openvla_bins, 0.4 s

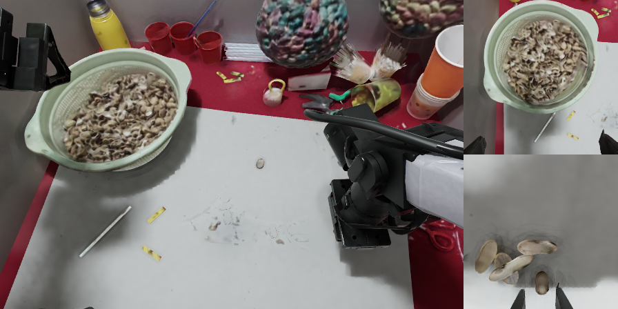R 185 122 527, 4 49 87, 3 87 -49, 23. L -236 -92 352, 8 2 100, 99 7 -8, 92. Camera 551, -4 -48 -88

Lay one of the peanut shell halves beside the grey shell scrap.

128 133 135 128 128 128 63 128 128 128 128 128 128 255
